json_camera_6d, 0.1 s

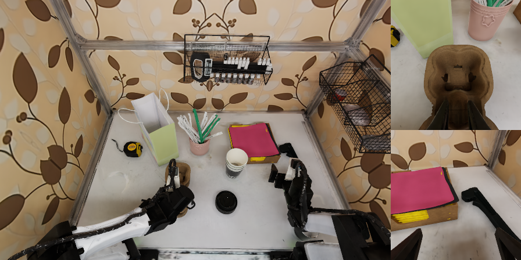R 383 163 877, 15 -57 80, 99 11 -10, 94. L -78 221 822, 3 -24 97, 100 3 -3, 24. Camera 887, 0 -62 -78
{"right": {"position": [0.383, 0.163, 0.877], "rotation": [0.034, -0.810, -0.585, 0.988, 0.113, -0.100], "gripper": 0.094}, "left": {"position": [-0.078, 0.221, 0.822], "rotation": [0.021, -0.969, -0.245, 0.999, 0.029, -0.028], "gripper": 0.024}}

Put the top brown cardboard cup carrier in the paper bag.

{"right": {"position": [0.383, 0.163, 0.877], "rotation": [0.034, -0.810, -0.585, 0.988, 0.114, -0.100], "gripper": 0.094}, "left": {"position": [-0.077, 0.186, 0.776], "rotation": [0.008, -0.969, -0.246, 1.000, 0.010, -0.005], "gripper": 0.021}}
